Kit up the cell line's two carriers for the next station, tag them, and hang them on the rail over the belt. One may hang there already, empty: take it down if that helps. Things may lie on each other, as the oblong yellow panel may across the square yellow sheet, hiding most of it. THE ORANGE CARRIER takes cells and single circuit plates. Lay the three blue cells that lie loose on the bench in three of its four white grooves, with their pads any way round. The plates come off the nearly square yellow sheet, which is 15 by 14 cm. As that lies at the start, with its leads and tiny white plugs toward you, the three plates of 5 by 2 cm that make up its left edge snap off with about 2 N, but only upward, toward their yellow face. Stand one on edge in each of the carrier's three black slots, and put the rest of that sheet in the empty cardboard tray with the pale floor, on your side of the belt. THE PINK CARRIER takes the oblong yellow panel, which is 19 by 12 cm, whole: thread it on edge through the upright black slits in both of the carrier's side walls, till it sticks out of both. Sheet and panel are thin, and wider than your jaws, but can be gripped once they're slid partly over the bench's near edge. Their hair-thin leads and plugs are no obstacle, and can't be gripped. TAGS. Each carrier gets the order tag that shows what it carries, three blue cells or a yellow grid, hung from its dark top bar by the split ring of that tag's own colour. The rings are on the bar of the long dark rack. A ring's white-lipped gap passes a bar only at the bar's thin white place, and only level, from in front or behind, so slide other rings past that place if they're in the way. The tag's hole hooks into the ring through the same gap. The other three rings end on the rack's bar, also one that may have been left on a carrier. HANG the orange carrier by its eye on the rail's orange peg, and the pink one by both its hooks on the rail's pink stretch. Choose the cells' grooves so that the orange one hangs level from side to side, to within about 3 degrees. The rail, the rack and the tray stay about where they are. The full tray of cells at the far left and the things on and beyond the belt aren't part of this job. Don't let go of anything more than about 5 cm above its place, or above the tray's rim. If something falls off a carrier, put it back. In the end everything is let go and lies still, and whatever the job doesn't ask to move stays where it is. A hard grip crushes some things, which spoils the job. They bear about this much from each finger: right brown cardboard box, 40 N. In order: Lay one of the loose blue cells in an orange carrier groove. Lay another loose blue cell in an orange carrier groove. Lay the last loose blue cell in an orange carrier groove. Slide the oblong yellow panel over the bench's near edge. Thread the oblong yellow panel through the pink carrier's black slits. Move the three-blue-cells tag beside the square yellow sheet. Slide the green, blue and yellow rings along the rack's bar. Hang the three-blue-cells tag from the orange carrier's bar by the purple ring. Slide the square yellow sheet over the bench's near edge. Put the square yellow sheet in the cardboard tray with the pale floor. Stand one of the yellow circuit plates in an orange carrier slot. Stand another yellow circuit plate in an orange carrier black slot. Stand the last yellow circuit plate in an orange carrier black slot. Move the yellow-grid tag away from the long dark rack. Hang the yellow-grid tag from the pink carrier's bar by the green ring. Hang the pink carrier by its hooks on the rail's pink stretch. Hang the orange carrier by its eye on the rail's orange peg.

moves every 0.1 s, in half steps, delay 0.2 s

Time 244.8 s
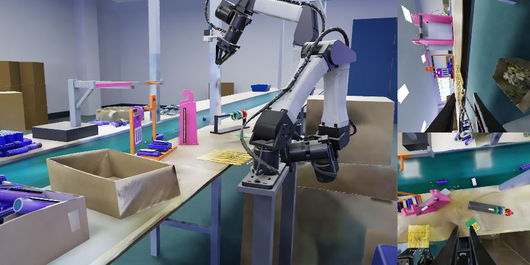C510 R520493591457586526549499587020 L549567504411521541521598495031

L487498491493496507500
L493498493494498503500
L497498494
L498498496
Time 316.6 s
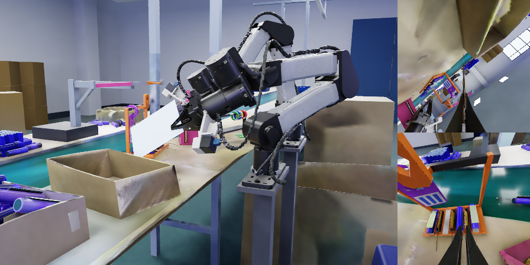C510 R472545529413548513521512597008 L485534451416548524448437442001

L484378523468572521499
L474390496464568519499
L470414479461564517499
L466454457459558510499
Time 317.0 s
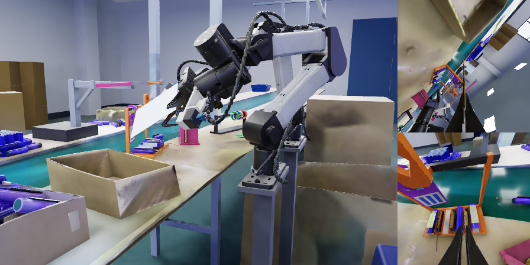C510 R472545529413548513521512597008 L480516451422547540440427469001

L461478445456556506499
L458504427456552502499
L454520414456550500499
L447532400456544500499
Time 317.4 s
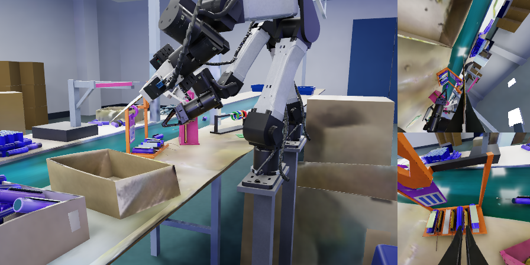C510 R472545529413548513521512597008 L469511439432555548437423499001

L440538393456540498499
L448544408462534499499
L457546421468528501499
L476556450476520498499
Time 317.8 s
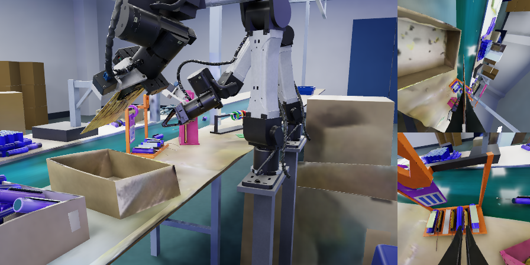C510 R472545529413548513521512597008 L456515420440565547440425527001

L483562463484514497499
L490568479490510499499
L493574485494506499499
L502584496
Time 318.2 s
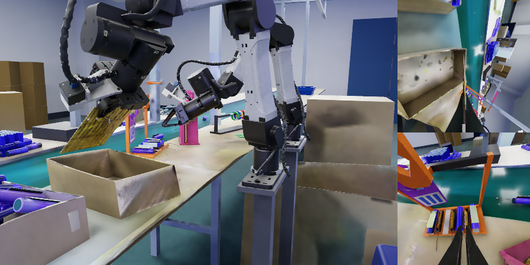C510 R472545529413548513521512597008 L451523412443569544444428539001

L506592501501502494499
L511586507503502492499
L513580511507502489499
L513554509505502492499
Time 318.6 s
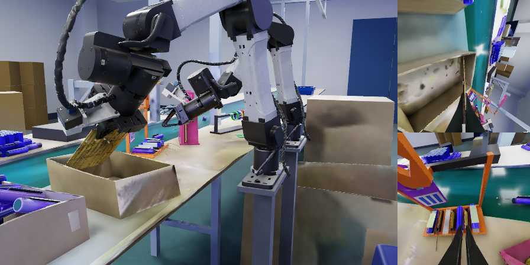C510 R472545529413548513521512597008 L452535412444570544443428540001

L511534509503502494499
L509520507
L509516507504502496499
L511516509505502494499
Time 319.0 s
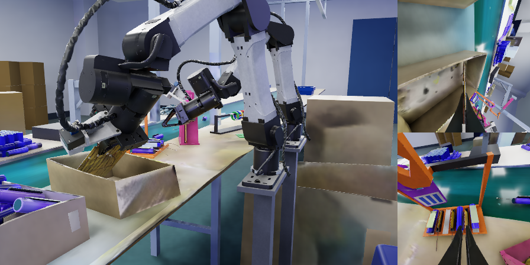C510 R472545529413548513521512597008 L452540412444570545442429540001

L513516511505502494499
L513516511505502494499
L511514509505502494499
L506508505504500496519
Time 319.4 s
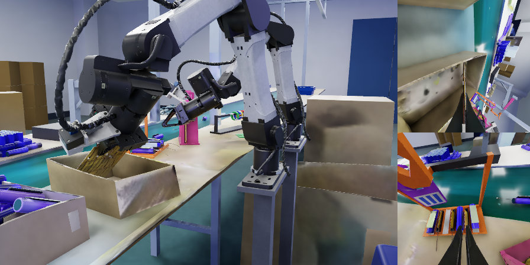C510 R472545529413548513521512597008 L452541413445570545442429540001

L504504504502500498519
L502500502502500498514
hold
hold
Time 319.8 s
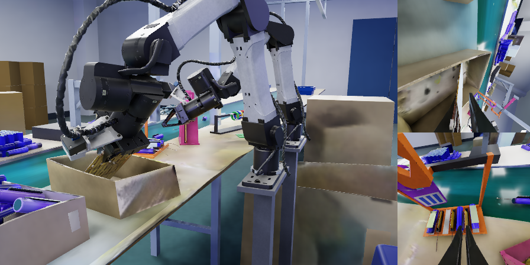C510 R472545529413548513521513597008 L453542413446570546441429540019

hold
L498498498
L498498498
L498498498
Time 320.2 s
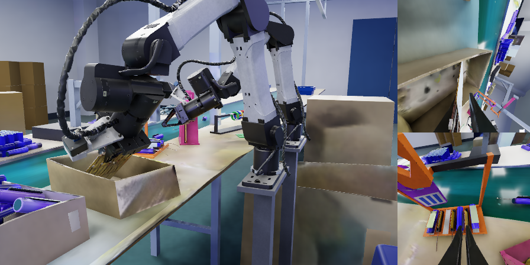C510 R472545529413548513521513597008 L453542413447571547441429539019

L498498498
L498498498
L498496496
L498498498
L498496498
L498498498
L498498498
L498498498
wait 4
R547516506503502486500 L516488499502502498500
R591534510507504469500 L530478497504504496500
R645530509508498457500 L540464497507502493500
R671508509508496455500 L546458500509500491500
R682494516508488451500 L534436503508500495500
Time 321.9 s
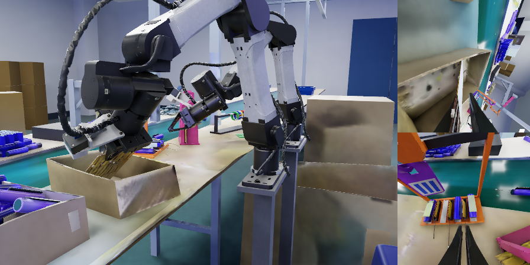C510 R483551528419558512520507598008 L455540411447571547440430539019

R687498524509482445500 L522414500504500500500
R684510542510474435510 L508404495496502504500
R685520552510466427510 L503406494493502509500
R670524580511462425518 L506438505497502506500
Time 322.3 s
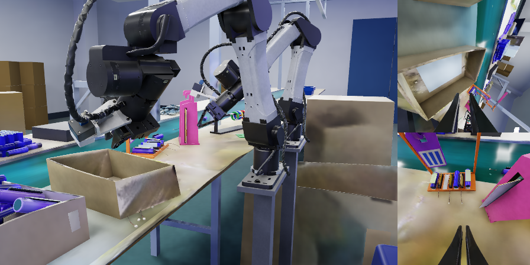C510 R507545529430571506512504599013 L458530408448571547439430538019

R655522601513462423514 L513464511
R637522619513466423518 L513480515
R621514622513466423512 L509482513
R611510627511468423517 L507482511
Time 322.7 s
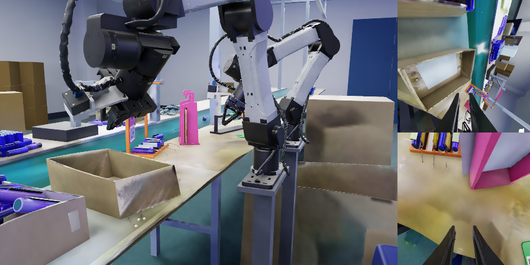C510 R527547546456590503502497600036 L457525407447571546441430539019

R610510629509468419512 L507482509
R607512627505470419517 L507482509
R605508625501474420512 L505486508
R594506610498476428516 L503494506
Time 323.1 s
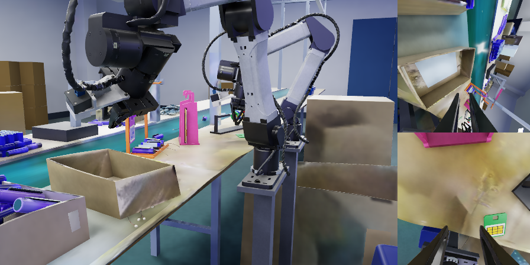C510 R539550570492599507497492600058 L458523408447571546441430540019

R587502597496480436510
R568498566494484450518 L500504502
R556494545493490461513 L500506500
R540486521494492474507 L500506500
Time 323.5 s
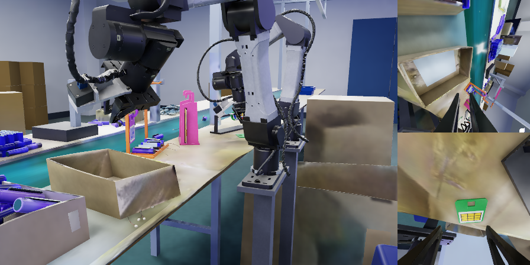C510 R549554588522597507490495599080 L458522408446570546442429540019

R533482505494494482500 L500506500
R528480496495496486500 L500506500
R525480492493498489500 L500504500
R523480492493500489500
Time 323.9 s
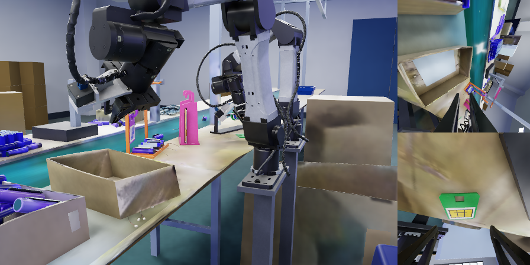C510 R550555591528596508487495599086 L459522409446570546442429540019

R523482492493500491500
R523484490493500491500
R521490490493500493500
R513492491495500494500
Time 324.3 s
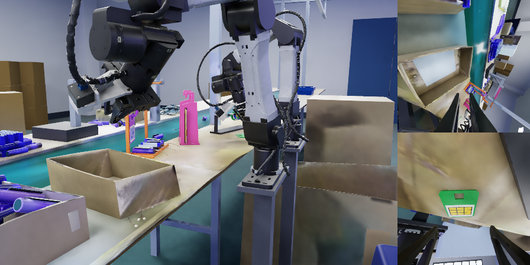C510 R552554591530595507487497599086 L459522409446570546442429540019

R506494495
R502496498
hold
hold
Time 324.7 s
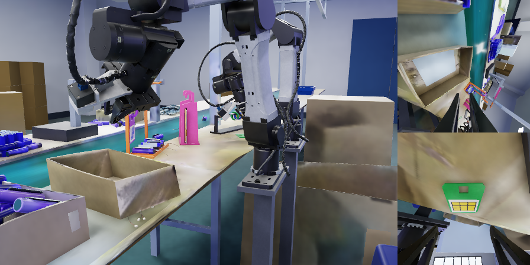C510 R554553590533594505487500599086 L459522409446570546442429540019

hold
hold
R493526507505500506500
R489552511507500507500
R497564506505500506500
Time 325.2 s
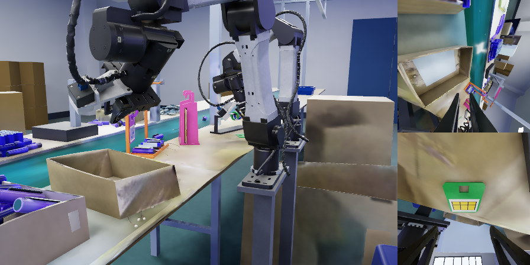C510 R553553590533594505487499599086 L459522409446570546442429540019

R504566500500500500500
R502556502
R500546502
R502538500
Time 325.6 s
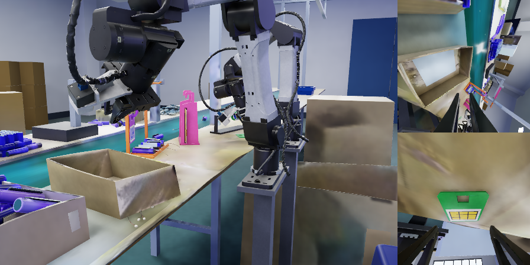C510 R554561590531595506487498599086 L459522409446570546442429540019

R506534497498500496500
R508528495
R508522495
R506518495
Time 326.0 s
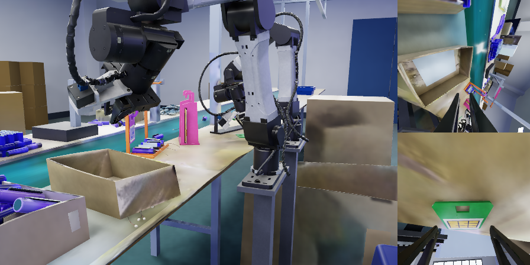C510 R554563590531595506487498599086 L459522409446570547442429539019

R508516495
R508516495
R508516495
R506514495
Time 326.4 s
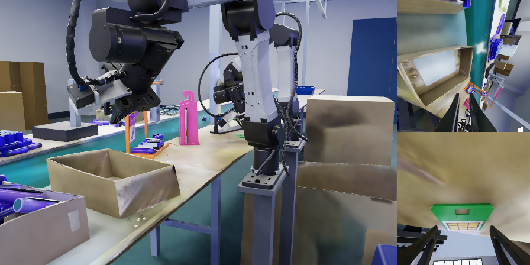C510 R554564590531595506487498599086 L459522409446570547442429539019

R504508498
R502506498498500500495
R502506498498500500495
R500506498498500500490
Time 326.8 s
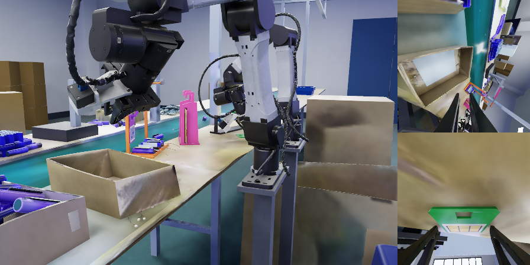C510 R554565590533594506486498599085 L459522409446570547442429539019

R500506498498500500490
R500506498498500500490
R500504498498502502490
R498504498498502502490
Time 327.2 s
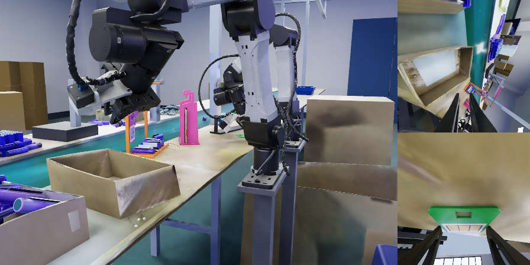C510 R555565590534594506486498599072 L459522409446570547442429539019

R498504498498502502490
R498504498498502502495
R498504498498502502495
R498504498498502502495
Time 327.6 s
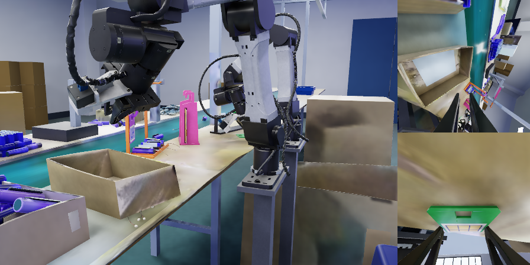C510 R555565590534594506486498599069 L459522409446570547442429539019

R498504498498502502505
R498504498
R498504498
R498504498
R498504498
R498504498
R498504498
R498504498
R498504498
R498504498
R498504498
R498504498
R501476494498494500500
R503448488496486496500
R495440468496464498500
R482434451498444500500
R472442430500422502500
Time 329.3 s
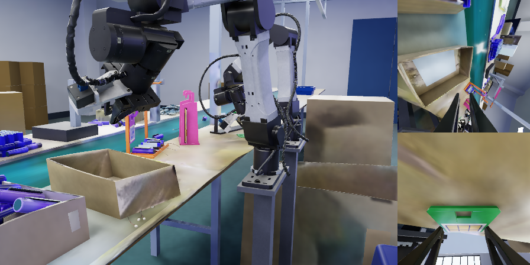C510 R556563589535594506482501598069 L459522409446570547442429539019

R477454416500414498500
R484464411501408494500
R481464415502406496500
R475466418504406498500
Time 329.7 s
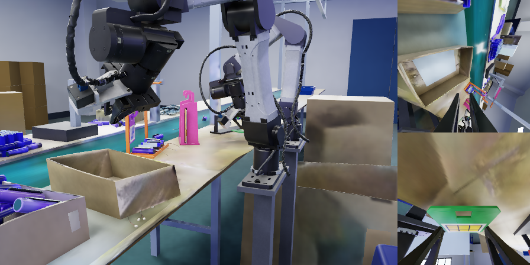C510 R548557573525595521435500576069 L459522409446570547442429539019

R473468418504406500500
R471472416504404502500
R469474416504402502500
R465478417504400504500
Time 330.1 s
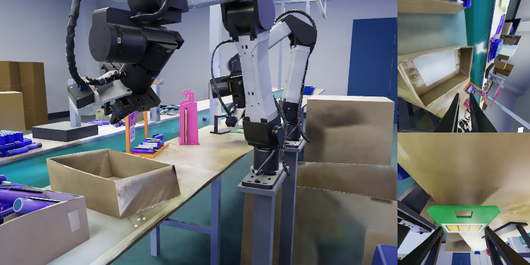C510 R544555560512595530408500539069 L459522409446570547442429539019

R458482413503400506500
R452486408503398508500
R447488404501398510500
R447492400501396508500
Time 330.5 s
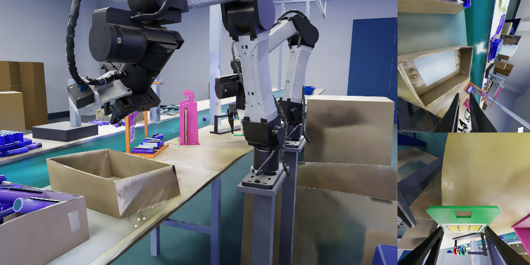C510 R540555545496595532401500486069 L459522409446570547442429539019

R445494396501396510500
R446494392501396510500
R446492390499396510500
R449490396497408510500
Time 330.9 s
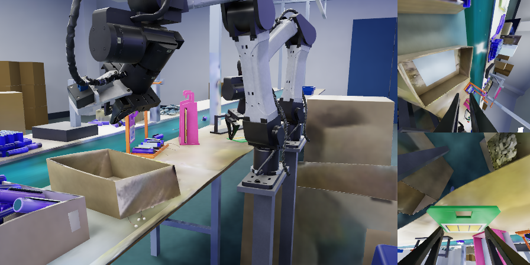C510 R535558531481595525422501437069 L459522409446570547442429539019

R451488400497418512500
R459492417495438510500
R468496433493454511500
R476500456495472508500
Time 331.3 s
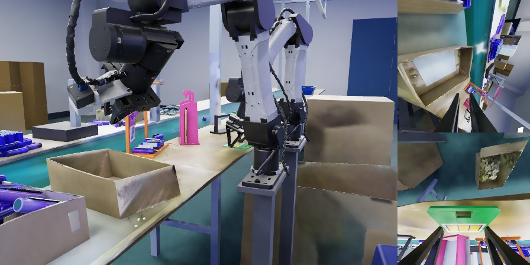C510 R531561519471594516454501411069 L459522409446570547442429539019

R485506469497482506500
R497512484498490502500
R503512492500494500500
R501502492
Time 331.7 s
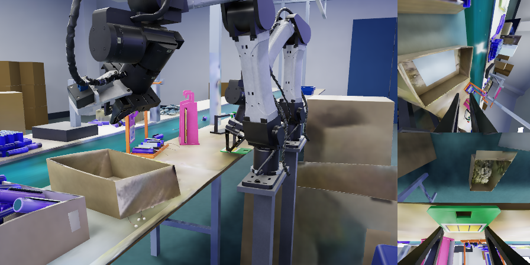C510 R528564515469594512464499407069 L459522409446570547442429539019

R499494490
R501492492
R501492492
R501492494
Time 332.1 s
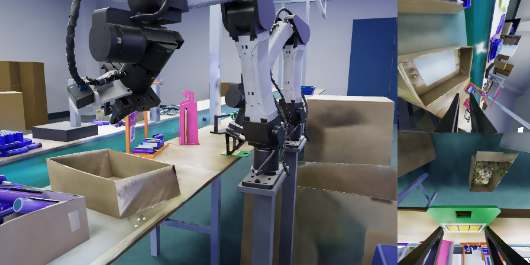C510 R528565515468594511464499407069 L459522409446570547442429539019

R501492494
R501492494
R501492494
R500492496500498502515
R500492498500500502515
R498494498498500502510
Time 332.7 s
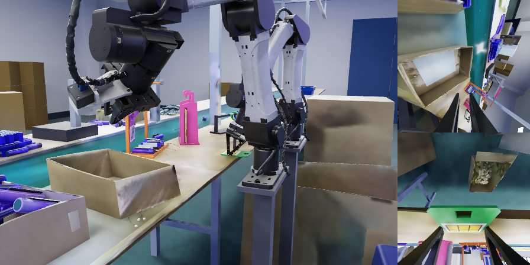C510 R529565514468594511466500406074 L459522409446570547442429539019

R496494498
R496494498
R496494498
R498496498
hold
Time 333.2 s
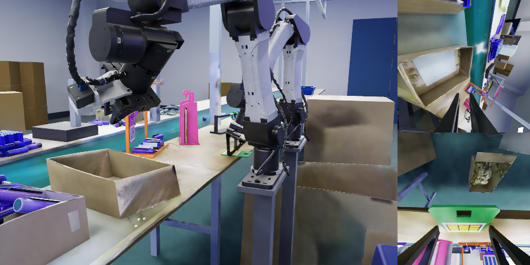C510 R529564514468594511466499406083 L459522409446570547442429539019

hold
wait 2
R507484511505500494500
R516468523511498489500
R498442520503508494500
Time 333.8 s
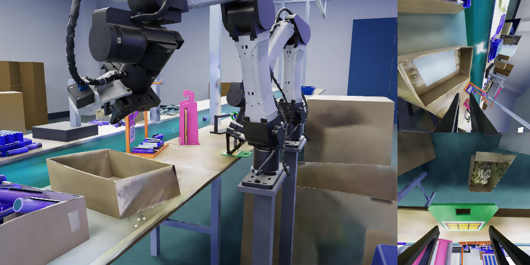C510 R529564514468594511466499406083 L459522409446570547442429539019

R479426516494520501500
R467442539490542499500
R467466563488558497500
R475490586489572493500
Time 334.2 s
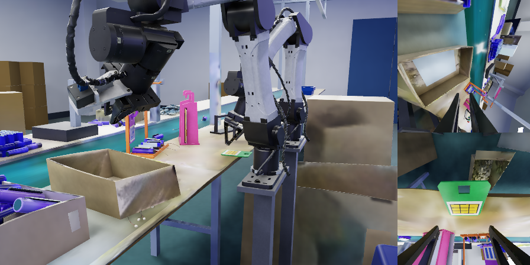C510 R526553516468594510459496409083 L459522409446570547442429539019

R480496592489576493500
R482492588488578495500
R481490586486580497500
R487492585486582497500
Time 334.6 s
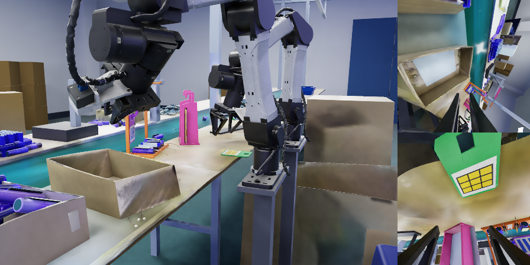C510 R520551531475595517428494431083 L459522409446570547442429539019

R492492587486582499500
R500494586486582499495
R504496586486582499495
R509494584486582499492
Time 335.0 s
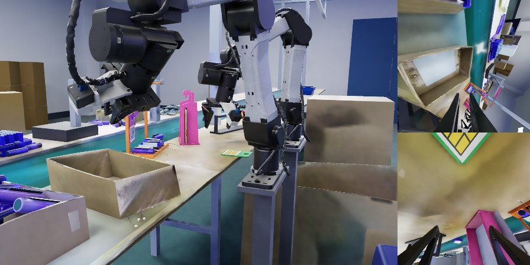C510 R518549546483596520406490468082 L459522409446570547442429539019

R511494583486582499494
R517494581486582499493
R521496580488582499500
R527496578488582499495
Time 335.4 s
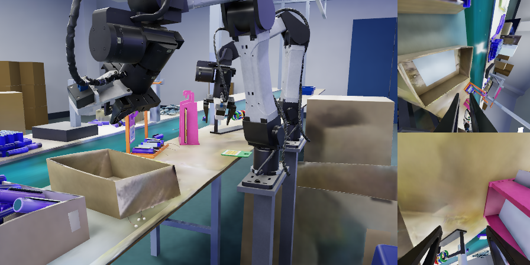C510 R519547561490597520401487511072 L459522409446570547442429539019

R531496576488582499500
R535498573486582499494
R538498571486582499500
R542498569486582499494
